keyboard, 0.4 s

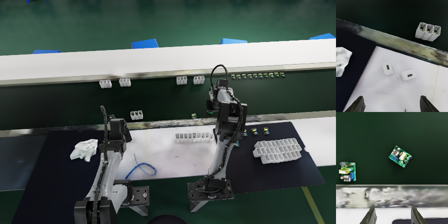R 265 893 624, 0 96 27, 100 -3 9, 42. L -253 806 409, -27 75 60, 92 1 40, 66. Camera 984, -1 83 56, 100 1 0

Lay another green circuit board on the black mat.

R> a55 f9 w10 j2
